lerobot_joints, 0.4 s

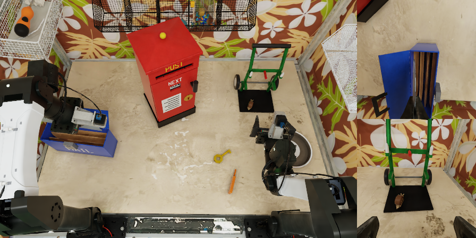R joints 4 85 11 66 13 -2, 360 -315 123, 98 -15 -15, -14 -99 8, 92. L joints 8 89 98 -89 8 106, 293 321 240, 18 -11 -98, -97 13 -19, 3. Camera -5 10 855, 45 2 -89, 1 -100 -2
{"right_j1.pos": 3.9, "right_j2.pos": 84.9, "right_j3.pos": 10.8, "right_j4.pos": 65.9, "right_j5.pos": 12.6, "right_j6.pos": -2.1, "right_grip.pos": 100, "left_j1.pos": 8.4, "left_j2.pos": 89.1, "left_j3.pos": 97.7, "left_j4.pos": -88.6, "left_j5.pos": 7.9, "left_j6.pos": 105.7, "left_grip.pos": 3}

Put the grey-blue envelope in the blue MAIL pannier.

{"right_j1.pos": 3.9, "right_j2.pos": 84.9, "right_j3.pos": 10.8, "right_j4.pos": 65.9, "right_j5.pos": 12.6, "right_j6.pos": -2.1, "right_grip.pos": 100, "left_j1.pos": 8.4, "left_j2.pos": 91.1, "left_j3.pos": 95.5, "left_j4.pos": -87.1, "left_j5.pos": 8.4, "left_j6.pos": 105.5, "left_grip.pos": 0}
